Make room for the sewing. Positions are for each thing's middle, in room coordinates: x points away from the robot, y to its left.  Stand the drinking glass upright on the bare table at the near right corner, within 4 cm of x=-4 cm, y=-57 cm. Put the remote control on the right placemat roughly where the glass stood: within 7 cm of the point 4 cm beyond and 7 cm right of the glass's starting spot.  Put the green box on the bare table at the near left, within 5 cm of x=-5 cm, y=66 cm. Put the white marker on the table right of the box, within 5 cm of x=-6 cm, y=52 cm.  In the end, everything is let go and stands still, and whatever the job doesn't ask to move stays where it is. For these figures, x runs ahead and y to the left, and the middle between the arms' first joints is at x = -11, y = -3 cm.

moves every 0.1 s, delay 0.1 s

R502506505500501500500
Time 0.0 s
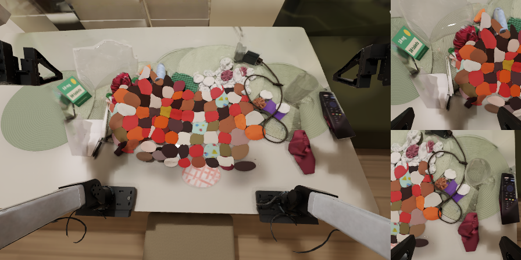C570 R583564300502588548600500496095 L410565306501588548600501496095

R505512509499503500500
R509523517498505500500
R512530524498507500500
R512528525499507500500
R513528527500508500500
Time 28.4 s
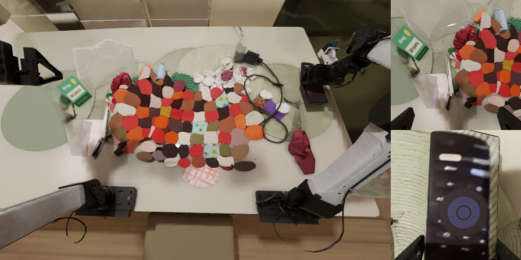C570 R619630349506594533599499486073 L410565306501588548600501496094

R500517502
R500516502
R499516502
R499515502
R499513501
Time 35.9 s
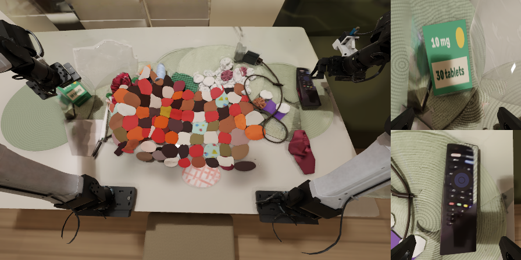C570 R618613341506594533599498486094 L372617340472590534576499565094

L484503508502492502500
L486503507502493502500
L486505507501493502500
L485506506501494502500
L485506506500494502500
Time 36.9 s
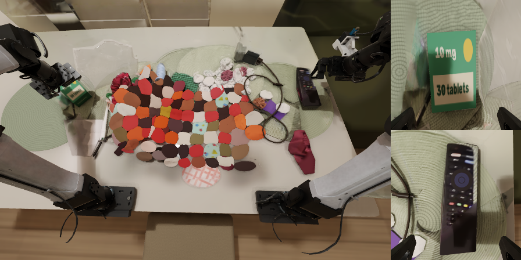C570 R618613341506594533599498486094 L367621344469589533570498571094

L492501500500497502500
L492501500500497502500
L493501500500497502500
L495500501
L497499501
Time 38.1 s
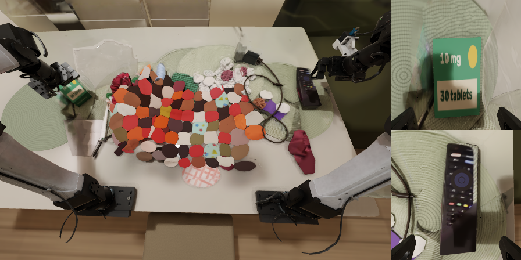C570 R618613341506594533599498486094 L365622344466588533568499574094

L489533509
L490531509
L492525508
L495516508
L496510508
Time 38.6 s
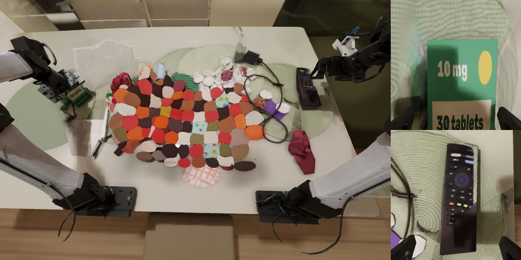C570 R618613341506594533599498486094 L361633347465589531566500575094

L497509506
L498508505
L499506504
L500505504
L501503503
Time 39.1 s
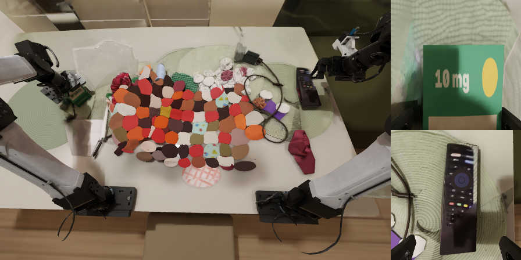C570 R618613341506594533599498486094 L359636348465588532566499575094

L502502503
L502502502499502499495
L503502502499502499495
L503503501499502499491
L504503498499502499491
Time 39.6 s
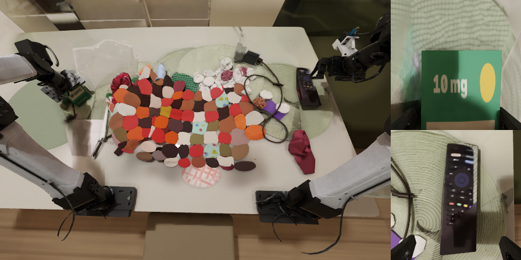C570 R618613341506594533599498486094 L358636349464588532566499575087

L504503498499502499491
L504503498499502499491
L503503498499501499491
L503503498499501499491
L503503498499500499491
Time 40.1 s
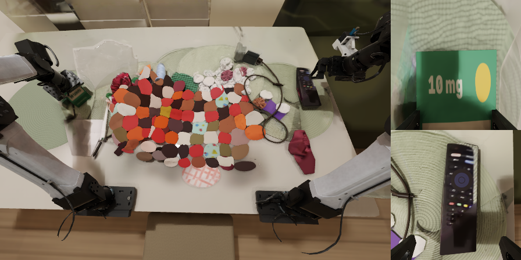C570 R618613341506594533599498486094 L359636349465588533567499574073

L503503498499500499491
L503503498499500499495
L503503498499500499495
L502496497499500499495
L502490497499500499506
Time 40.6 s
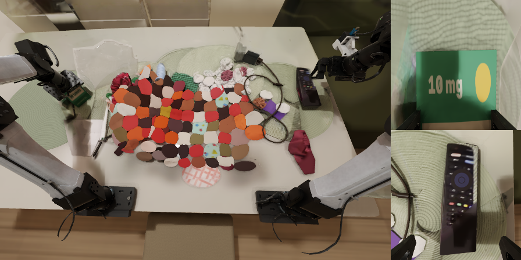C570 R618613341506594533599498486094 L359636349465588533567499574072

L502478497
L502465498
L501459499
L499455501
L497459504504500503500
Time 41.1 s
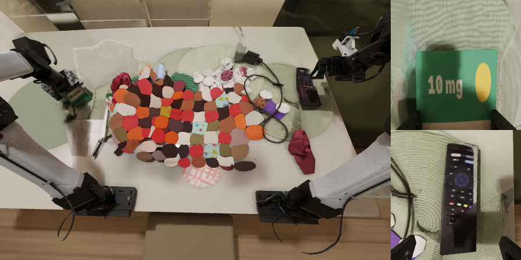C570 R618613341506594533599498486094 L360633347469591528567501574073

L496464506505500503500
L496470507505500503500
L495472508506499504500
L494472509506499504500
L494472509506499504500
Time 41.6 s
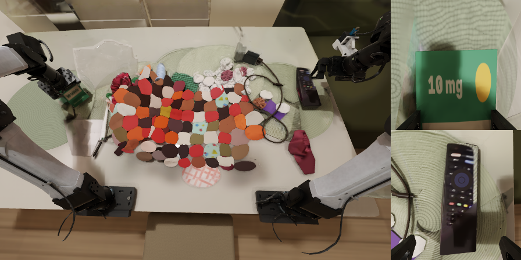C570 R618613341506594533599498486094 L361631346469591527568501574073

L494474509506499504500
L495481506505499503500
L497491502502499502500
L498500500
L499504500
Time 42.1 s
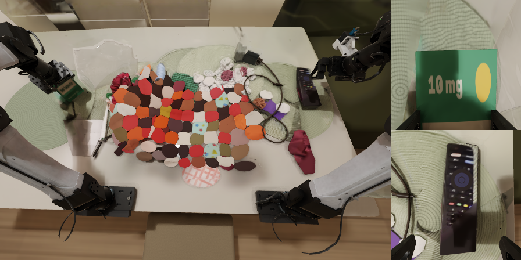C570 R618613341506594533599498486094 L360623349466588532567499574073

L498503500
L499503500
L499503500
L500504500
L500503500
L500503501
L500504500
L500503500
L497500492
L494496483
L490494470
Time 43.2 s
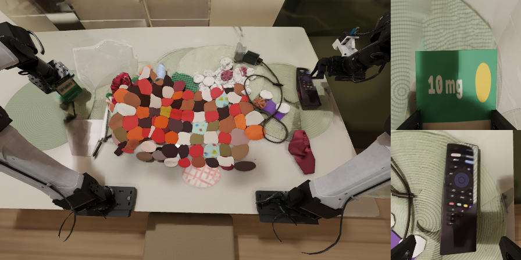C570 R618613341506594533599498486094 L359623348465588532567499574073

L487490458
L486484457
L487484459503503501500
L489489461502505500500
L490495459501505499500
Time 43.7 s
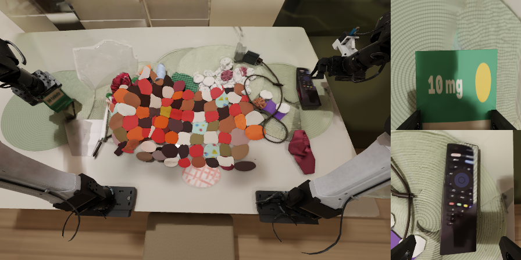C570 R618613341506594533599498486094 L352621331464588530564500577073

L494496471501505499500
L494497471502505500500
L494497469502506500500
L492497462502506499500
L493496470502505500500
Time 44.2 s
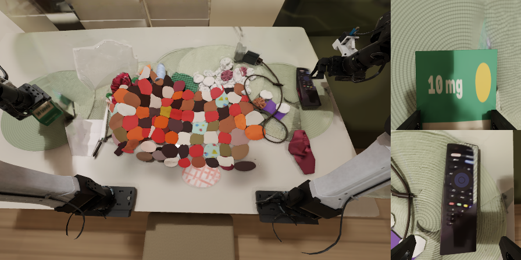C570 R618613341506594533599498486094 L346621317465589529564500577073

L494496471502505500500
L495498470502506500500
L494499464502506499500
L494499471502505500500
L495498472502506500500
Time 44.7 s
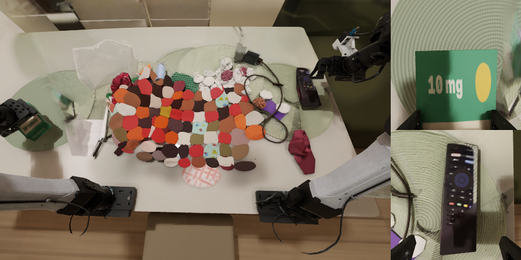C570 R618613341506594533599498486094 L340621302464589528562500578073

L496499471502507500500
L495499465502506499500
L496498471502505500500
L497498473502506500500
L498500472502507499500
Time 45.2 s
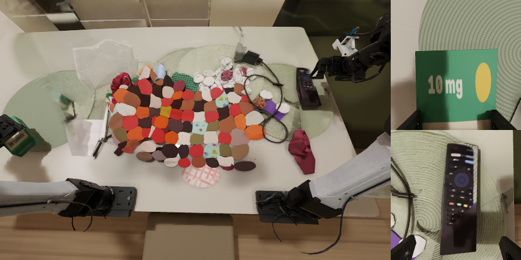C570 R618613341506594533599498486094 L334621290463589528562501578073

L496500466502507499500
L498500472502506499500
L500501473502507499500
L501501473502508498500
L500502467502507498500
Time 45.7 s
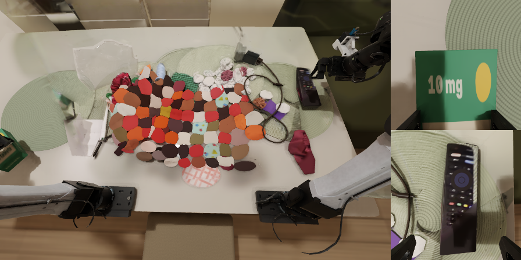C570 R618613341506594533599498486094 L328621277463588529563501577073

L501502473502506498500
L501505476502507498500
L499508476503508498500
L497511475503507497500
L497520477503506497500
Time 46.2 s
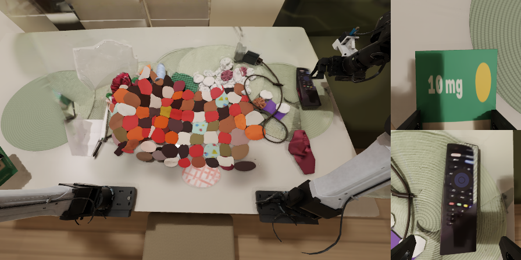C570 R618613341506594533599498486094 L325622262463588528563501578073

L499523488503507498500
L500522497504507499500
L501521499504506500500
L504517501504505499500
L506517503504505499500
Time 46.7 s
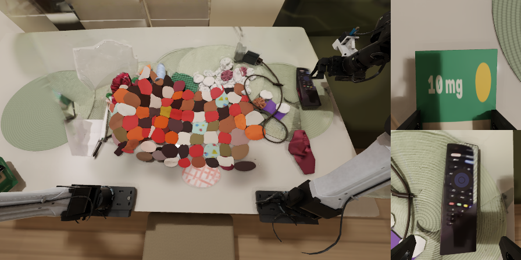C570 R618613341506594533599498486094 L322629256464589529564501577073

L507516504504504499500
L508517505504504498500
L508517504504504498500
L507515504504503498500
L508515504504503498500
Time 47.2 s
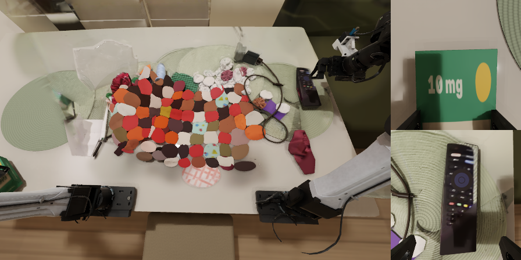C570 R618613341506594533599498486094 L322633256463588529565502576073

L508516505504503498500
L509514505504503497500
L509512505504503497500
L509509505504503497500
L509507505504503498500
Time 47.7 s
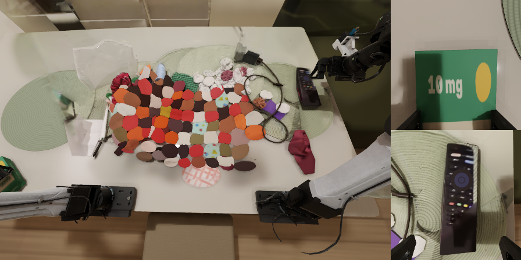C570 R618613341506594533599498486094 L321635256463588529565502576073

L510508505504503497500
L510508505504503497500
L509507504503503497500
L506504502502502498500
L503502501
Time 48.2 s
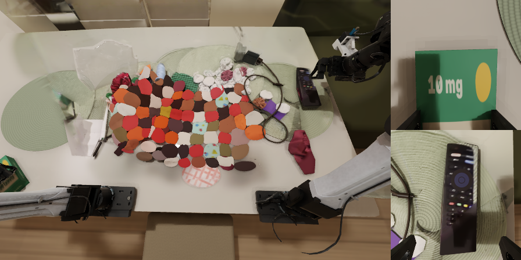C570 R618613341506594533599498486094 L323636257466588532567499575073

L502501501
L502501501
L502501500
hold
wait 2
L501501500500500499522
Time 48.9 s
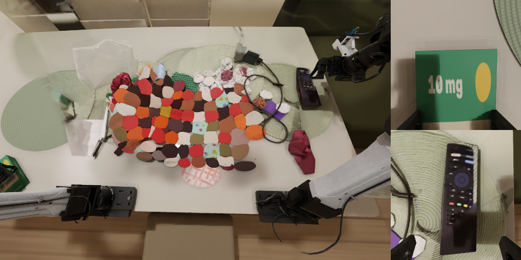C570 R618613341506594533599498486094 L323636257466588533567498574073

L501501500500500500522
L501500500500500500514
hold
L498498500
L498498500
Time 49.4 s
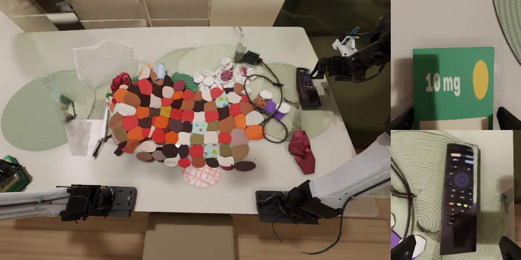C570 R618613341506594533599498486094 L324637257467588533567497574093

L498490500
L498482500
L498466500
L495449500
L493444500500500504500
L495450500500500504500
L500470500
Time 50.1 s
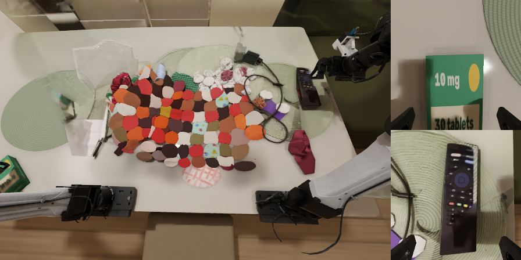C570 R618613341506594533599498486094 L323625257466588533567498574093

L503484499
L502489499
L498487500
L496487500
L495486500500500503500
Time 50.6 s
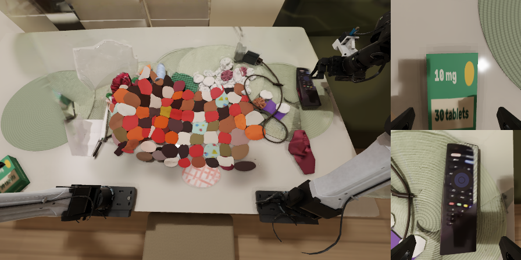C570 R618613341506594533599498486094 L325624257469589533567496574093

L495486500500500504500
L495489500500500503500
L498494500
hold
hold
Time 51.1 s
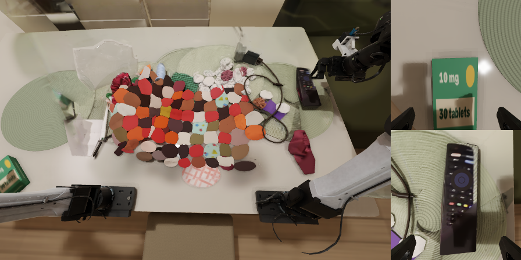C570 R618613341506594533599498486094 L324620257466588533567498574093

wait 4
L507500505499502500495
L514498510499504499495
L526496518498507499491
L536496525497509498491
L540499525497509497491
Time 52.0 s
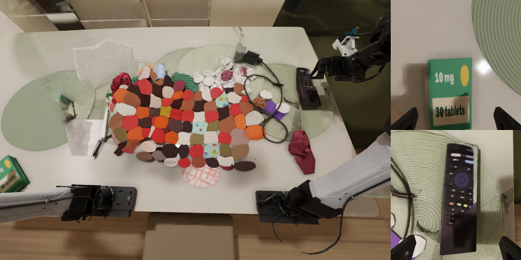C570 R618613341506594533599498486094 L328617261467588535571499570082

L540501523496509497491
L541503521496508496491
L543504522495509496491
L543504523495509496491
L543505522495508496491
